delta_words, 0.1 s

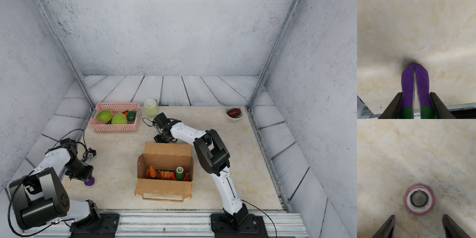R -88 820 557, -27 91 33, 78 0 63, 62. L -449 812 329, -2 100 0, 98 2 -21, 37. Camera 875, 0 75 66, 100 -1 0

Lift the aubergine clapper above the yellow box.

R right 0 open 1 L left 2 up 2 away 1 ccw 1 close 10
